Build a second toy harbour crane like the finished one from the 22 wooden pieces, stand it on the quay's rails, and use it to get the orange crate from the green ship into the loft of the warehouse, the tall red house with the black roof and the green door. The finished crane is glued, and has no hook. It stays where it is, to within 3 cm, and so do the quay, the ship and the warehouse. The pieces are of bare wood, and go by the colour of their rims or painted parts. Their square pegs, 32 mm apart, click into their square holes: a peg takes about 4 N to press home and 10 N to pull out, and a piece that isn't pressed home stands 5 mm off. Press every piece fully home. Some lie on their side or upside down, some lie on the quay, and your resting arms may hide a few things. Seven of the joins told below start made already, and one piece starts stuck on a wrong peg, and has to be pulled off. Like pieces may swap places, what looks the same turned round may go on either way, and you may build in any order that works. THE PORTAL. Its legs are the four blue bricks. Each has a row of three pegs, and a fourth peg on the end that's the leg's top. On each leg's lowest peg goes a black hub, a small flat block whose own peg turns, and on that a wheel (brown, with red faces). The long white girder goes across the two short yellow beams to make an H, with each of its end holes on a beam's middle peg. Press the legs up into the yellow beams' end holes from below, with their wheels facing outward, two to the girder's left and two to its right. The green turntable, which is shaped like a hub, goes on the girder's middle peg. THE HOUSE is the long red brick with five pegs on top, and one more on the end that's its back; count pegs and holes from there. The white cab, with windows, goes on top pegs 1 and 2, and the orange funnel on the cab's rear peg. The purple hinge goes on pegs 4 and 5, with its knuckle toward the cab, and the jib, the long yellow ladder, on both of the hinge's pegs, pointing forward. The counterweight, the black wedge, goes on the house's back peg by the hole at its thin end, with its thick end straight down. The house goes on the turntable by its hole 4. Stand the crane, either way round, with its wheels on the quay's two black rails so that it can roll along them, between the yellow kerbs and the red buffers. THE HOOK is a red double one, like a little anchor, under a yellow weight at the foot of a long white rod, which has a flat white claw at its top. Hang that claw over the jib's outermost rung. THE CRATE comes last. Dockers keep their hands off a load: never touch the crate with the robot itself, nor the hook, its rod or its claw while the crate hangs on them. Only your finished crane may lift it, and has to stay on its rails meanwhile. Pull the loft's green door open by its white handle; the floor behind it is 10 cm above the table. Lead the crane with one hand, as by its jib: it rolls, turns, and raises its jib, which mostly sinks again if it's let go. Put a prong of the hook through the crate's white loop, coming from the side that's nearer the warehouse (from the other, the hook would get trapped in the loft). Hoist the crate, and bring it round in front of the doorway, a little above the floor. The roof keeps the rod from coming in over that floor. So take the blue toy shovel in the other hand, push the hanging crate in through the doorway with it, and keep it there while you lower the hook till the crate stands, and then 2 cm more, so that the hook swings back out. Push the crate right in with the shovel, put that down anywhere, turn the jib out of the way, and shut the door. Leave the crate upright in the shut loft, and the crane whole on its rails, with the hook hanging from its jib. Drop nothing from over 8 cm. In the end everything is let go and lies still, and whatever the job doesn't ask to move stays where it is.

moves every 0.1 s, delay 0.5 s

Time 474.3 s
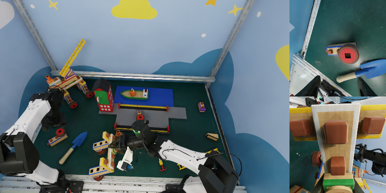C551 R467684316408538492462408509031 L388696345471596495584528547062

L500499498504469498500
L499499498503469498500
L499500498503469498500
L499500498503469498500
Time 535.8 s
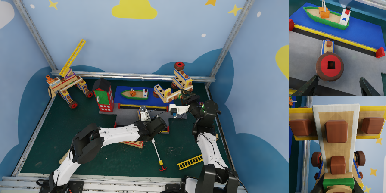C551 R554653379455501589494400498031 L511708370500556583596477515069

L481509493495499516500
L478507491494497520500
L474507489493496523500
L470510486493495526500
L468513485493496527500
L469514487494497525500
L471514489496498522500
L473513491497499520500
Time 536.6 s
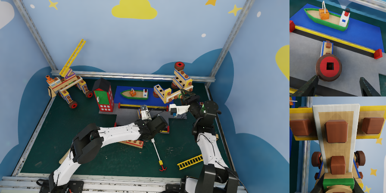C551 R554653379455501589494400499031 L512705371499557582596478517069

L476512493497500518500
L477512493498500518500
L477512493498500518500
L477512493498500518500
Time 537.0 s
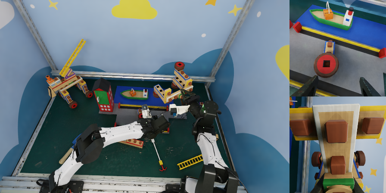C551 R554653379455501589494400499031 L510705369492560580597485521069

L478512493497500518500
L478512493497500517500
L478512493497500517500
L479512494498500517500
L479512494498500517500
L479512494498500517500
L479512494498500517500
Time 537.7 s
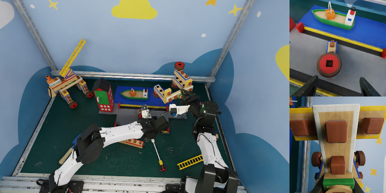C551 R554653379455501589494400499031 L509705369490560580597487521069

L478512494498500517500
L480512493497500516500
L483510493497501513500
L485509494497501512500
L487508494497501511500
L487508494497501511500
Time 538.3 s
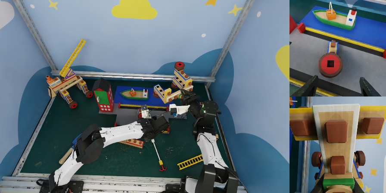C551 R554653379455501589494400499031 L509705369489559580597489522069

L487508494497501511500
L488508495497501510500
L488508495497501510500
L488508495497501510500
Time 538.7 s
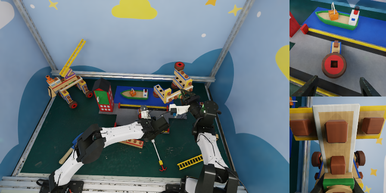C551 R554653379455501589494400499031 L507706369486559580597492522069

L488508495497501510500
L488508495497501510500
L488508495497501510500
L489507495498501509500
L492505496498501507500
L495504497499501504500
L497502498
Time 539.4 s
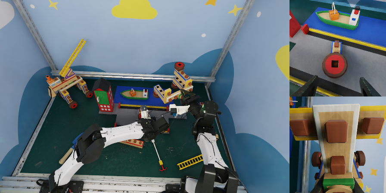C551 R554654379455502589494400499031 L507706368486559580597493523069

L498501499
L499500499
hold
hold
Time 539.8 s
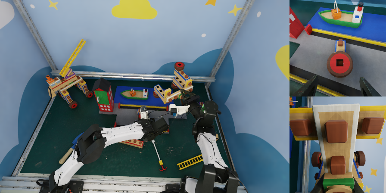C551 R554654379455502589494400499031 L505707368483559579598500522069

L499508501500500499500
L500516503500501498500
L500522505
L502523508
L503521511500500497500
L503520511500500497500
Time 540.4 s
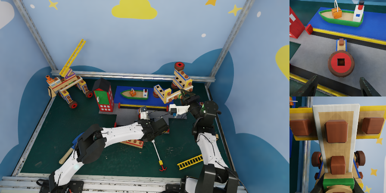C551 R554654379455502589494400499031 L504708367482559578598501522069

L500518513
L497516513
L497512512
L497510511
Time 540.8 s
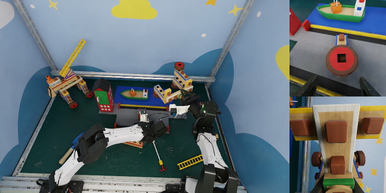C551 R554654379455502589494400499031 L504714367483559579598502520069

L499509510
L498510510
L497511510
L497512510
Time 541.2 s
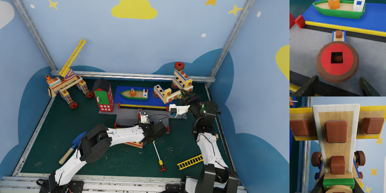C551 R554654379455502589494400499031 L505719370483559579598501520069

L497510509
L498508507
L499506505498500498500
L499506504498500498500
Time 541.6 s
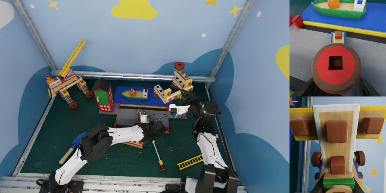C551 R554654379455502589494400499031 L505720371483558580598501520069

L499506504498500498500
L499505504498500497500
L499505504498500497500
L498505504498500498500
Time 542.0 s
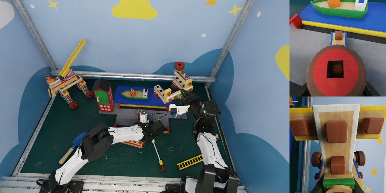C551 R554654379455502589494400499031 L504722373483558580598501520069

L499504504498500498500
L499504504498500498500
L499504504498500498500
L499504504498500497500
L499504504498500497500
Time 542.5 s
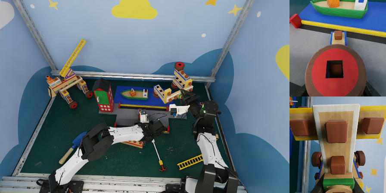C551 R554654379455502589494400499031 L504722373483558580598501520069

L498504504498500498500
L498504504498500498500
L498504504498500498500
L497505505497499496500
L496506507496499495500
L497506507496499495500
L498505506496499496500
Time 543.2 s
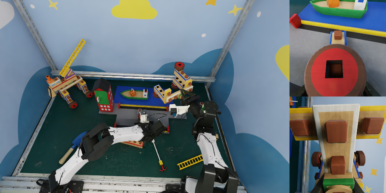C551 R554654379455502589494400499031 L504723373483558580598501520069

L500503502498500497500
L502501499499501498500
L502501499
L502501500
L501500502
hold
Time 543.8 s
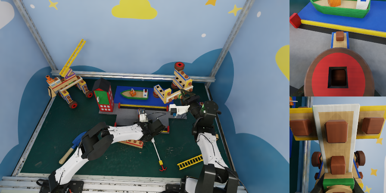C551 R554654379455502589494400499031 L503723374483559579598501521069

hold
hold
hold
hold
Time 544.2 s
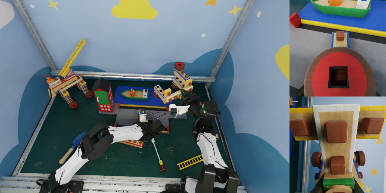C551 R554654379455502589494400499031 L503723374483559579598501521069

L502501500
hold
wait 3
L500500499499500499460
L501500499499500499460
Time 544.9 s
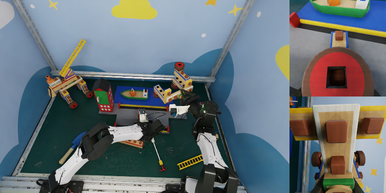C551 R554654379455502589494400499031 L504723374484559579598500520069

L501500499499500499460
L500500499499500499469
L500500499499500499469
L500500499499500499469
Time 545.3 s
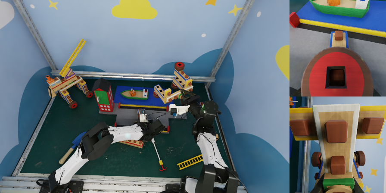C551 R554654379455502589494400499031 L504723374484559579598500520060

hold
hold
hold
hold
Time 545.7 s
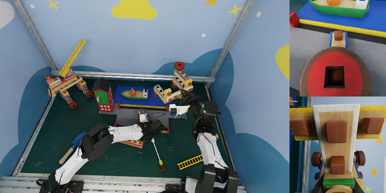C551 R554654379455502589494400499031 L504723374484559579598500520031

L500488497
L500476495
L499462491499502501490
L498449488500504502490
L498448492502504502490
L496442490504509504490
L493442486504514508490
L493452487503513508490
L495448487504516508490
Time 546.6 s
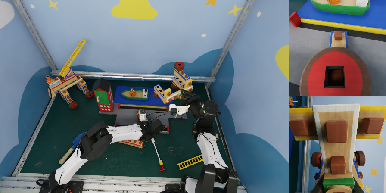C551 R554654379455502589494400499031 L503722373484562577598502519031

L494447487504518508490
L494456489504515507490
L495451489505516505490
L494450487506518505490
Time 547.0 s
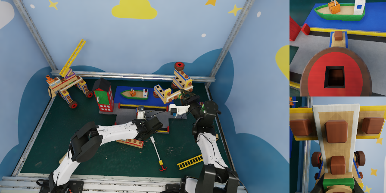C551 R554654379455502589494400499031 L499711368488563577599507510031

L494458488506516505490
L493453488506517503490
L493450488507518502490
L493457489506516502490
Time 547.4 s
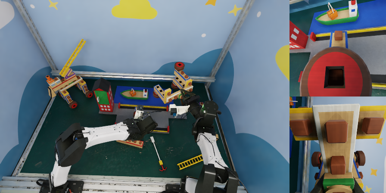C551 R554654379455502589494400499031 L495701364494564577599516494031

L490453489507517501490
L489453488507518500490
L488459489506516501490
L487455488507517500490
